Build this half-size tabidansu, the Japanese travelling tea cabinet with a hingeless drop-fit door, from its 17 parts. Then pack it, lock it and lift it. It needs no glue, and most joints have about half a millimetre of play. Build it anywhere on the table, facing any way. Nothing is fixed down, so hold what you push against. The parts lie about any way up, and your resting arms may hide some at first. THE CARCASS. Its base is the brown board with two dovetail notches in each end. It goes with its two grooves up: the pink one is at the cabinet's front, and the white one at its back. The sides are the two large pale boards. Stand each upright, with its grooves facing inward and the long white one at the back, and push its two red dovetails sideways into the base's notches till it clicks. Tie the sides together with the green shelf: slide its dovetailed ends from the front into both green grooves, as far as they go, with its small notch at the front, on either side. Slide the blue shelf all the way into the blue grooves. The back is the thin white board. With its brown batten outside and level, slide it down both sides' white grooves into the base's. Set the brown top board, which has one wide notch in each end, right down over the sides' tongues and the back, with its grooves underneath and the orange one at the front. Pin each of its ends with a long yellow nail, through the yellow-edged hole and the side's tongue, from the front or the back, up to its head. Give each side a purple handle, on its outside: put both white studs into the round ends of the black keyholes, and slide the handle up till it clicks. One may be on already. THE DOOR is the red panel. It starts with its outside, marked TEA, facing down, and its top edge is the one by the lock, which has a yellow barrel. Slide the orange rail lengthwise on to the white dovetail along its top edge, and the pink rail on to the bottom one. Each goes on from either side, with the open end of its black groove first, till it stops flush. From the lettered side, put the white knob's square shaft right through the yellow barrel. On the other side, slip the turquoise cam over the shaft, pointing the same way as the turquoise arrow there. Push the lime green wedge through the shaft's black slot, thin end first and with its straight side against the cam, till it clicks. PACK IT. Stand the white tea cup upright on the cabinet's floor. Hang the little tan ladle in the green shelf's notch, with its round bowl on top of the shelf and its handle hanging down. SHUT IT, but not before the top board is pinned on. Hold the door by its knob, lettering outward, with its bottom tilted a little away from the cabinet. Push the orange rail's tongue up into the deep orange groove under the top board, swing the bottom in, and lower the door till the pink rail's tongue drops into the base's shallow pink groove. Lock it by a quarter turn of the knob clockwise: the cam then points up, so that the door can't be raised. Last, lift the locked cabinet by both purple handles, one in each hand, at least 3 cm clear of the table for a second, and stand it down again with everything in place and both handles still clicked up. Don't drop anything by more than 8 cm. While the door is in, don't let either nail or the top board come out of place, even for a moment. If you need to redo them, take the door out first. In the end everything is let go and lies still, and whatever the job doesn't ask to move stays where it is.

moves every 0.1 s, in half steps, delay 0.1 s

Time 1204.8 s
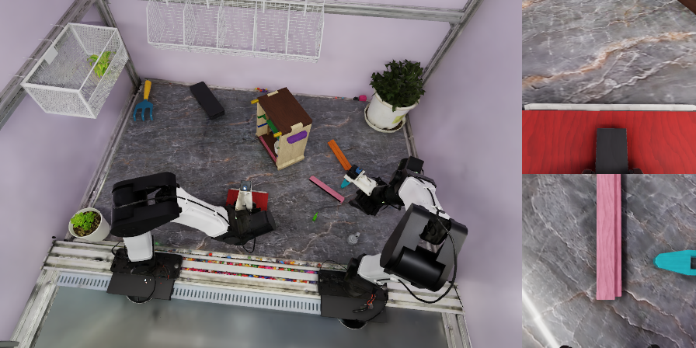C560 R582712345462586533565500576040 L495723347508561579599500490018

L494504501
R493512507495500494500 L494504501
R483524514491500489500 L494504501
R480536518486500483500 L494504501
R478546519482502482500 L494504501
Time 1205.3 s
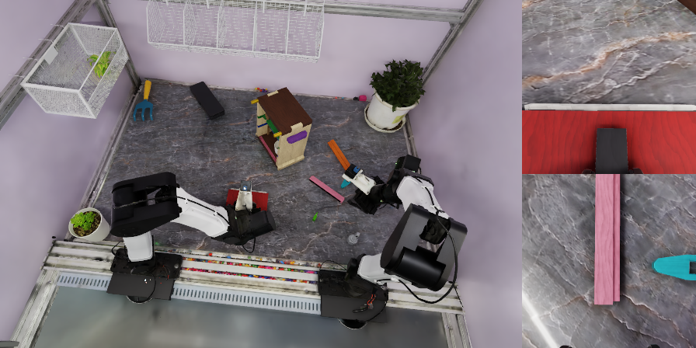C560 R581713347464587532564498577040 L495723347508561579599500490018

R487554513484506486500 L494504501
R495552511487508489500 L494504501
R499546508491508493500 L494504501
R498540498491506495500 L494504501
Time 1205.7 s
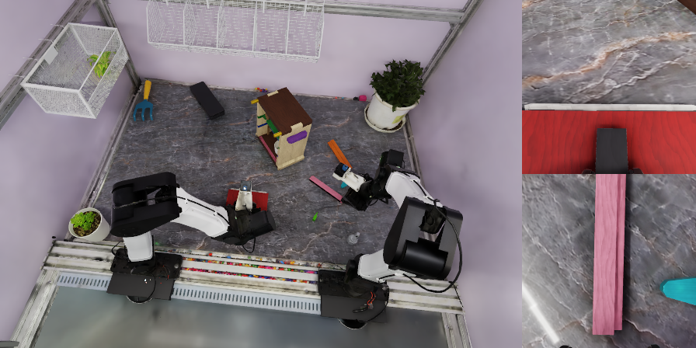C560 R578718350469591528564498577040 L495723347508561579599500490018

R495538494492504497500 L494504501
R493536493492504499500 L494504501
R491540493492502499500 L494504501
R491542491492502499500 L494504501
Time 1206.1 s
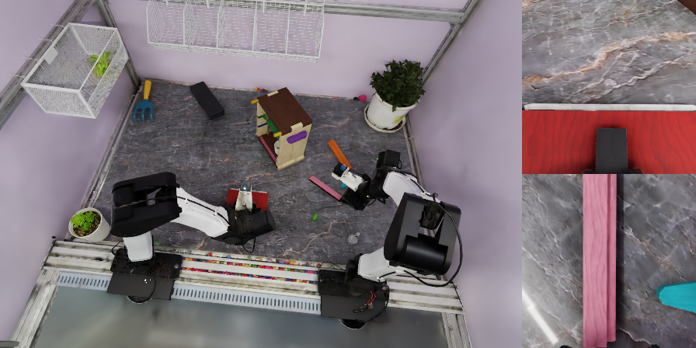C560 R578720351470591529565497576040 L495723347508561579599500490018

R489542493492502499500 L494504501
R491536491492502499500 L494504501
R493530491492502499500 L494504501
R495526489492502499500 L494504501
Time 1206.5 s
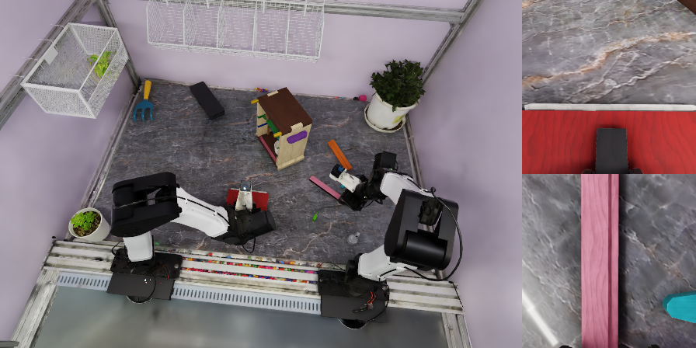C560 R577723352470591529565497576040 L495723347508561579599500490018

R494526487490502499500 L494504501
R494526485490500499500 L494504501
R494526485490500499500 L494504501
R496520486492500499500 L494504501
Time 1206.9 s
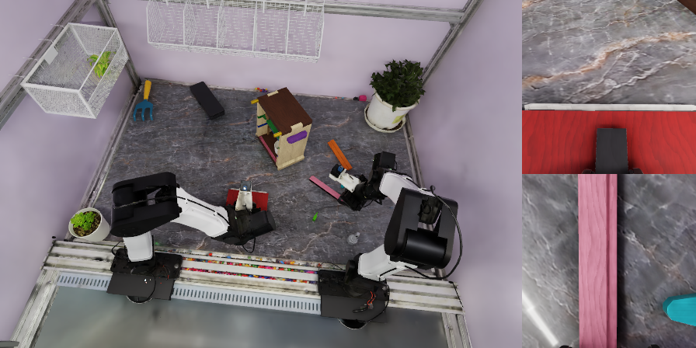C560 R577724352470591528565498576040 L495723347508561579599500490018

R497512492 L494504501
R500504498 L494504501
L494504501
R500502498500500500460 L494504501
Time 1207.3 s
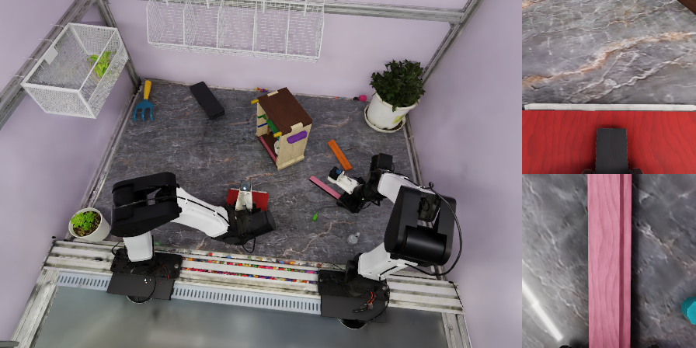C560 R576726350471592526565500576040 L495723347508561579599500490018

R500500498500500500460 L494504501
R500500498500500500481 L494504501
R500500498500500500481 L494504501
R500500498500500500481 L494504501
L494504501
L494504501
L494504501
L494504501
L494504501
L494504501
L494504501
L494504501
L494504501500500500530
L494504501500500500530
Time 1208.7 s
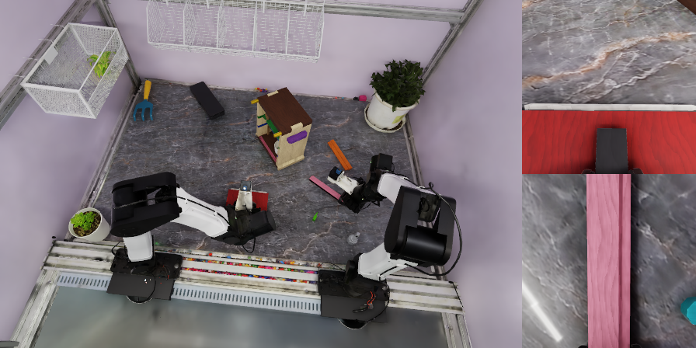C560 R576726350471592526565499576020 L495723347508561579599500490020

L494504501500500500525
L494504499
L494504499
L494504499
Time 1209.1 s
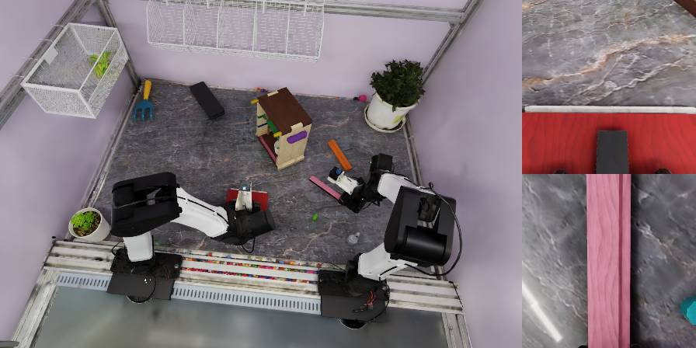C560 R576726350471592526565499576020 L495723347508560580599499490047

L494504499
L494504499
L494504499
L494504499
L494504499
L494504499
L494504499
L494504499
L494504499
L498500498
L502496498500500500500
L502496500
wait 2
L502496500
L502496500
hold
L502496500
hold
L502496500
L502496500
hold
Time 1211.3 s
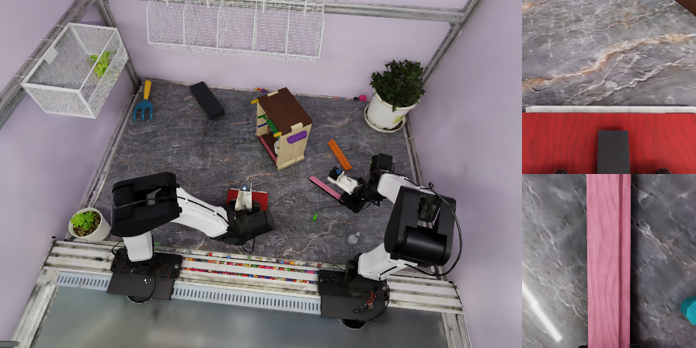C560 R576726350471592526565499576020 L494723347508560579599500490047

L502496500
L504496500
L504496500
L504496500
hold
L502496500
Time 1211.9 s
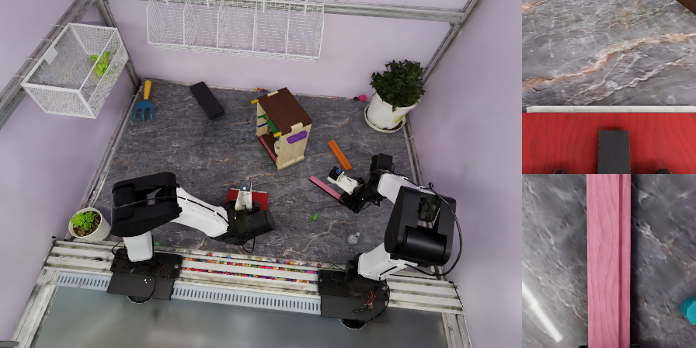C560 R576726350471592526565499576020 L494723347508560579599501490047

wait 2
L504498500
L504498500
L504498500
L504498500
L504498500
hold
R487476495499498506490 L497494494502498500500
R477452491497496512490 L492488487
